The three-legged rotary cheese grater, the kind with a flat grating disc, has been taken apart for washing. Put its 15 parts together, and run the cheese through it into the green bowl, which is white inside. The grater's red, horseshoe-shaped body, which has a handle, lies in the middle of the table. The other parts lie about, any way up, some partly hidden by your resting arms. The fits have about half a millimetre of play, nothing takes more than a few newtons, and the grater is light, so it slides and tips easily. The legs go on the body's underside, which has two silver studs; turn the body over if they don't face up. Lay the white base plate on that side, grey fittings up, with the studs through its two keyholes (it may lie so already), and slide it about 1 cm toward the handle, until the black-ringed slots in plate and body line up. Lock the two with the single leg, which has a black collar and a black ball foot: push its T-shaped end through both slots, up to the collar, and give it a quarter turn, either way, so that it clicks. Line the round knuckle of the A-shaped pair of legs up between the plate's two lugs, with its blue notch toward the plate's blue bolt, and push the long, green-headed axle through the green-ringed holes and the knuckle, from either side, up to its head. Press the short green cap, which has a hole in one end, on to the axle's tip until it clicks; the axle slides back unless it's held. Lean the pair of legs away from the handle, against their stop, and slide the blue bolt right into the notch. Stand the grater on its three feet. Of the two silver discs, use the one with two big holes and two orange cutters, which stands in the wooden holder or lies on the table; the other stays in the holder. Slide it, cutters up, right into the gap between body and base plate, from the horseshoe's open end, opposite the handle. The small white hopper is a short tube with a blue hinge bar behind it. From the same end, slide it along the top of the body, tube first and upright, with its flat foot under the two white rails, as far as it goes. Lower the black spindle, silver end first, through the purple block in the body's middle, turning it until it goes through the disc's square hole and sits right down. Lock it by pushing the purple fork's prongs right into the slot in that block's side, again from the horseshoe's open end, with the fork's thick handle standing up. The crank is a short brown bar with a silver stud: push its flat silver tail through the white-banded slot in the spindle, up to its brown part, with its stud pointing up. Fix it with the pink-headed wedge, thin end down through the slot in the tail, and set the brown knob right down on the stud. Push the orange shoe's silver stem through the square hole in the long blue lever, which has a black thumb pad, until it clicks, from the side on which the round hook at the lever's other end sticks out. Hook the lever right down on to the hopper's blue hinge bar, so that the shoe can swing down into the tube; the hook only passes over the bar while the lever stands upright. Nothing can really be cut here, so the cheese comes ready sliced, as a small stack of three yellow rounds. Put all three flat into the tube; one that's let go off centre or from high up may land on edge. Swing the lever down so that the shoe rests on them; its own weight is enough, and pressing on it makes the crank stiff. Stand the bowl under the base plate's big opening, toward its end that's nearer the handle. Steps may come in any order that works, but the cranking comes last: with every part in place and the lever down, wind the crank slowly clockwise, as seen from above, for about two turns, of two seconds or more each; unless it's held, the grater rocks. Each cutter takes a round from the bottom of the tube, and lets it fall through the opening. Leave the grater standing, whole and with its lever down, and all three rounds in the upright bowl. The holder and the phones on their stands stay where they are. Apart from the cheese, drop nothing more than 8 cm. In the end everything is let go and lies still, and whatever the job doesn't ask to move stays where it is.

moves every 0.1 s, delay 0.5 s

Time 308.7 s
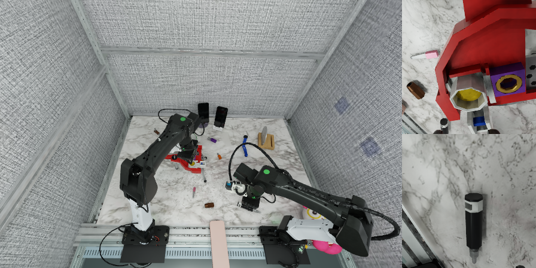C553 R554699305499600500535501594048 L490678344518598493531501595033

R499522500
R499535499500499501500
R498541499
R496533502
R493528504502500504500
R493525504502500504500
